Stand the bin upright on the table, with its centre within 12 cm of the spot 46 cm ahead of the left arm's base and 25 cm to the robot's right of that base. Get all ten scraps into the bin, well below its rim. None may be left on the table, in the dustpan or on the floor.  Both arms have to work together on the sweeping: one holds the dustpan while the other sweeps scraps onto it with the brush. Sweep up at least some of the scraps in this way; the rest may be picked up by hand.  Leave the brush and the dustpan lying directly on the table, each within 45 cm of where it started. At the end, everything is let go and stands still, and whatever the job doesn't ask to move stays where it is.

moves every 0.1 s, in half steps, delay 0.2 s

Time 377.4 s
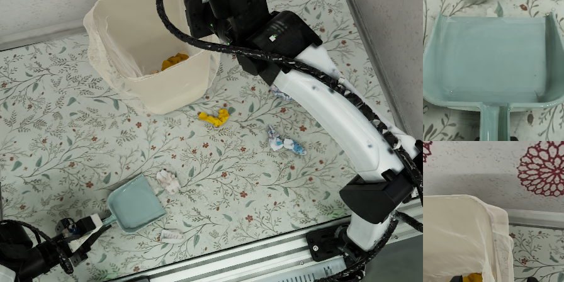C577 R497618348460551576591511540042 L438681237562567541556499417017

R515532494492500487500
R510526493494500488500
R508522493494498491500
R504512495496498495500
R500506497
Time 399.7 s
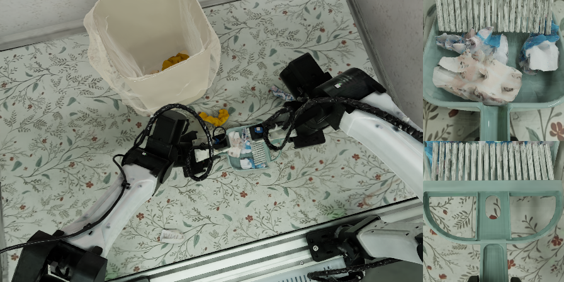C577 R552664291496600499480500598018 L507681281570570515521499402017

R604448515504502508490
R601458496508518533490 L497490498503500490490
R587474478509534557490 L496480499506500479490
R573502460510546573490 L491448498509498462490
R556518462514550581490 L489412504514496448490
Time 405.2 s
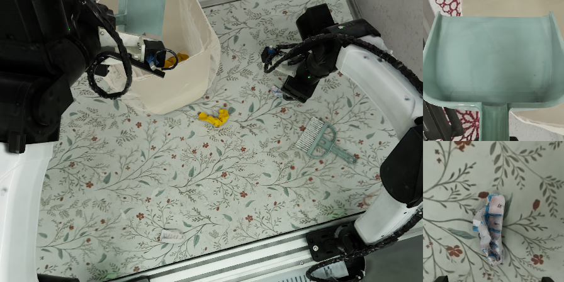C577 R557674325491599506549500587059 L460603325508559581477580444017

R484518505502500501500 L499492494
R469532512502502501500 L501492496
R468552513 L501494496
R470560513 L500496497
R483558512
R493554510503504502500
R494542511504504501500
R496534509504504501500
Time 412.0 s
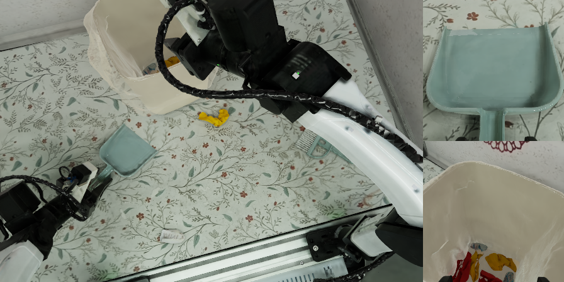C577 R491609322435549557561490578053 L434681266547561564579504439040

R584612418506460452500 L546422462488526519523
R560642437503460450500 L578412443481548538523
R526654465499458452500 L610448410471570556512
R506658482496458455500 L617490381458578566500
R486656502496458459500 L607522361452582574500
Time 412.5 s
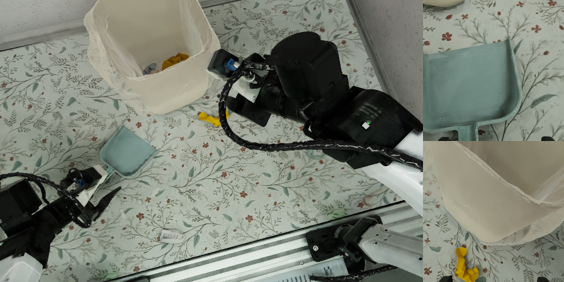C577 R512628303443569544536473589053 L447667261549570552563513423062

R473668512493460462500 L592524361455582579500
R464664518494462465500 L573524370466582582500
R460652520496464469500 L561528379474580581500
R464610518501470478500 L534532405481560568500
R467572518505476486500 L512530434488540556500
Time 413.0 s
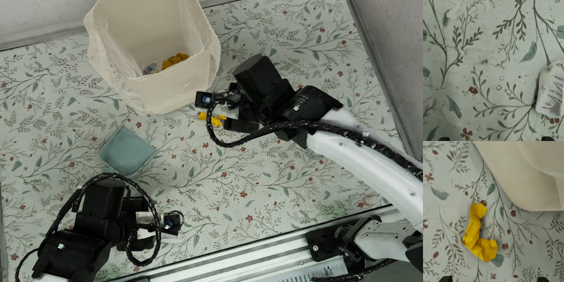C577 R511664305458587525509476597053 L474671236530595507496508400062

R474520518510484497500 L489514472497514538500
R477492518510490503500 L483500492500502523500
R483486512508492503500 L482492501502496514500
R486490509506494502500 L484492501500496510500
R488492506503494502500 L486492499498496509500
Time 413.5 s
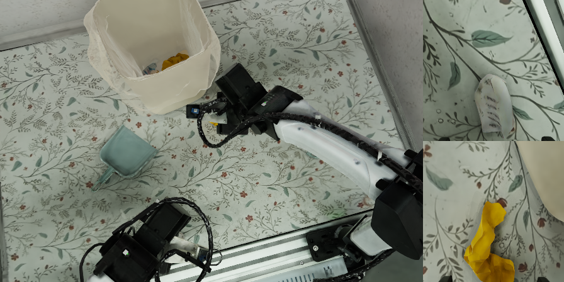C577 R508673306463590522500476597053 L478676228510600499475501403062

R489494504503494502500 L488492499497498508500
R490496503 L491494498498498506500
R493500500 L492498497
R496502499 L492500497
hold
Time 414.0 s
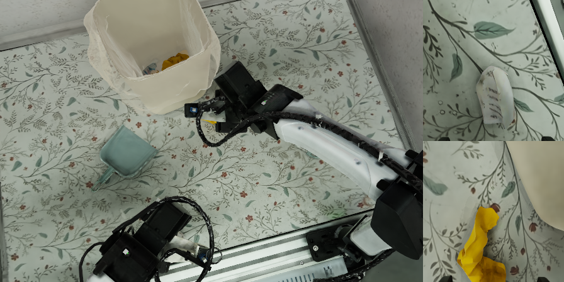C577 R507672307462589524498474596053 L476675228507600499476500403062

hold
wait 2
R494514495490506490500 L510516500
R488530493480510480500 L520534497
R490554490476512475500 L521552496
R508576483476514472500 L518566493
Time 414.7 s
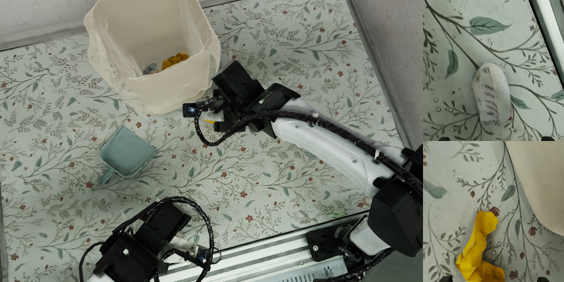C577 R504673308462590522497475597053 L477676228506600498477500403062

R527582480481514476500 L511562496
R528572486489512482500 L510556500
R523550492496510489500 L509544504
R520540493499508492500 L506538502
R519524494499506492495 L506524499502502497495
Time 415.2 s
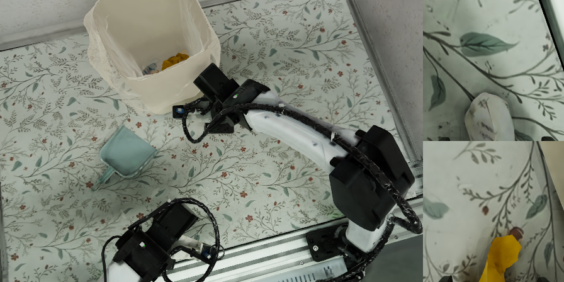C577 R502685306471595514498485599053 L478686227505600497478498403062

R518512493499506492495 L504514498501502498495
R518508493498506493494 L502508497500502500494
R518508493498506493494 L500508493500502500494
R518510493498506493494 L500508493500502500494
R518508493498506493494 L500508493500502500494
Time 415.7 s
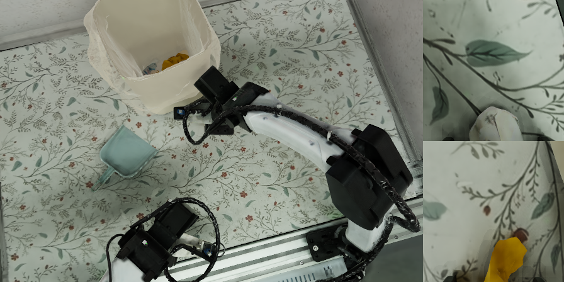C577 R503686306472595514499485599045 L479687228506600498478500403055

R518510493498506493494 L500508493500502500494
R518508493498506493494 L500508493500502500494
R515508494498504493494 L499508494500502500494
R511504496498502496494 L499506494499500502494
R506500495500500497494 L500504497500500500494
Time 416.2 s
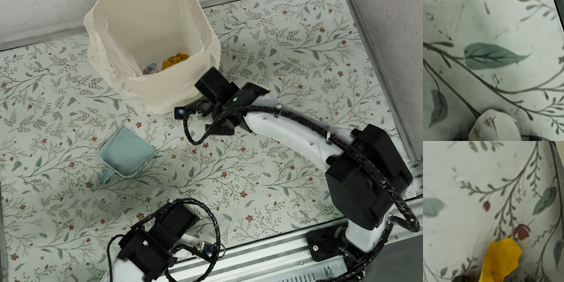C577 R504687306474595515501485599035 L479688228506600498477500403044

R505500496500500497494 L500504497500500500494
R504500498498500499494 L497504498499500502494
R503500500500500500494 L497504498499500502494
R503500500500500500495 L498504499499500502494
R503500500500500500495 L498502499499500502494
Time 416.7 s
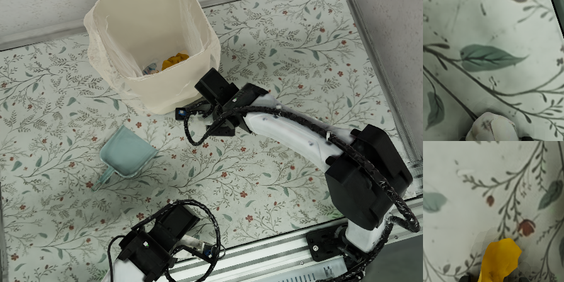C577 R504687306475596514501486599029 L479688228506600499477500403034

R503500500500500500507 L498504499499500502494
L498502499499500502494
L498502499499500502494
L497502498499500502494
L497502498500500500494
